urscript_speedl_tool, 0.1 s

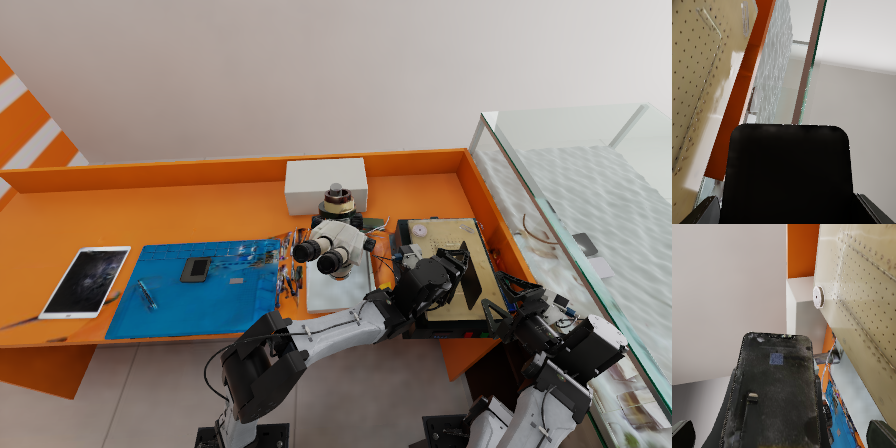R 320 602 299, -35 17 92, -1 98 -19, 92. L 265 607 365, 76 23 61, 10 -97 24, 71. Camera 841, -2 78 63, 100 2 0

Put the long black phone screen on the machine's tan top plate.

speedl(in_tool([0.000, 0.000, 0.000, 0.00, 0.00, 0.00]), a=5) # right
rq_move(0) # right
speedl(in_tool([0.015, -0.001, 0.025, -0.01, -0.03, -0.05]), a=5) # left
rq_move(75) # left
